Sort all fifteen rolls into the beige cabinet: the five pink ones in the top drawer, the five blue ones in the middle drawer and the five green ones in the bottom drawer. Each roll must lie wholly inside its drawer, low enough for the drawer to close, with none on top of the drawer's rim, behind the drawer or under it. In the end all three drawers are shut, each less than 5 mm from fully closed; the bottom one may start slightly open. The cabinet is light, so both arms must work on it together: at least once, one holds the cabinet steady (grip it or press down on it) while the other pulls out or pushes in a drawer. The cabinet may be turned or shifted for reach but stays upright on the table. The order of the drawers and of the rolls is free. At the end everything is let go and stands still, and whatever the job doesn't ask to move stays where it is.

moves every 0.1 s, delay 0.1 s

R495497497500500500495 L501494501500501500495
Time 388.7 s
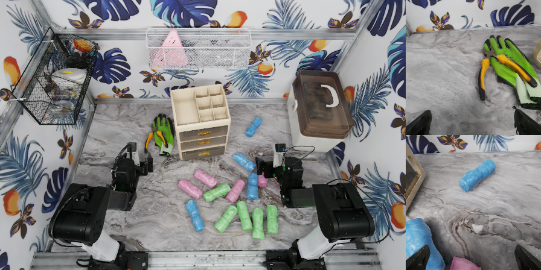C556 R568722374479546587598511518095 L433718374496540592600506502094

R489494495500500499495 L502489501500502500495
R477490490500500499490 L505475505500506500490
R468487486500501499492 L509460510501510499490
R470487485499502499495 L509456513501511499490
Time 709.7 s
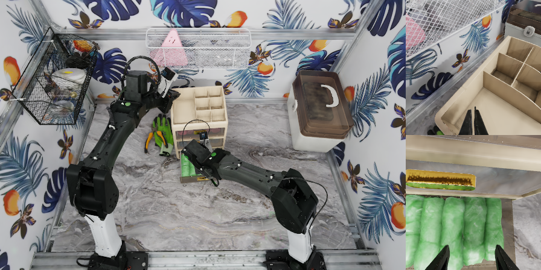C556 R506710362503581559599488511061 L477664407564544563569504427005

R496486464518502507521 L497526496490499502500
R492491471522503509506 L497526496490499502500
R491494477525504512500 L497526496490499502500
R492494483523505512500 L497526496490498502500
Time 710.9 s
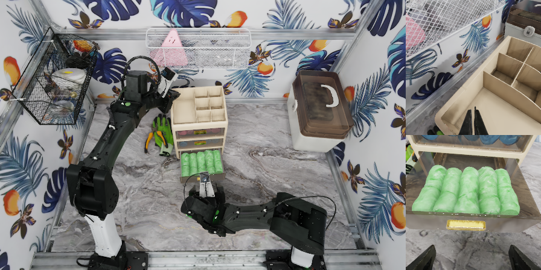C556 R503721342494550586599494510081 L477664407564544563569504427005

R495498501510502504500 L497526496490499502500
R496497502509502504500 L497526495490499502500
R496498503508502504500 L497526495490499502500
R497497502507501503500 L497526496490499502500
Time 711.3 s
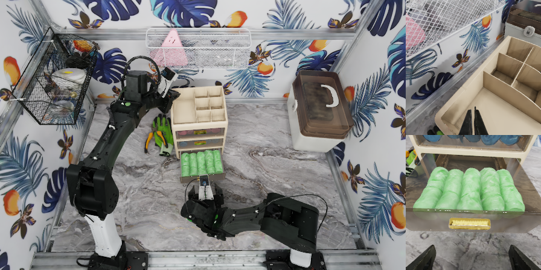C556 R502723342493545589599496509081 L477664407564544563569504427005

R498495502506501502500 L497526496490499502500
R498493501504501502500 L497526496490499502500
R498493501504502502500 L497526496490499502500
R499494500503502501500 L497526496490499502500
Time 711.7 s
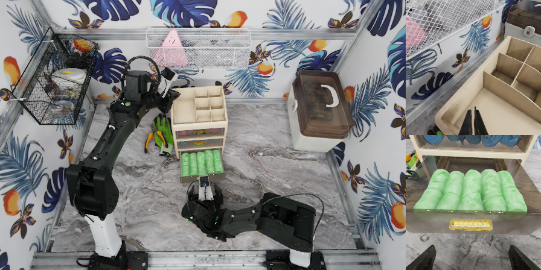C556 R502723343493543590599497509081 L477664407564544563569504427005

R499494500503501501500 L497526496490499502500
R498494500503501501500 L497526496490499502500
R498494500503501501500 L497526496490499502500
R499495500503501501500 L497526496490499502500
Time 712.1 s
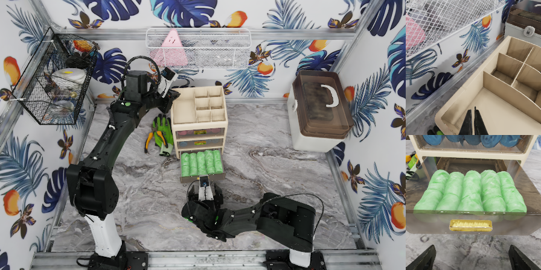C556 R501723343493543590600497509081 L477664407564544563569504427005

R499495499 L497526496490498502500
R499495499 L497526496490498502500
R500496499 L497526496490499502500
R500496499 L497526495490499502500
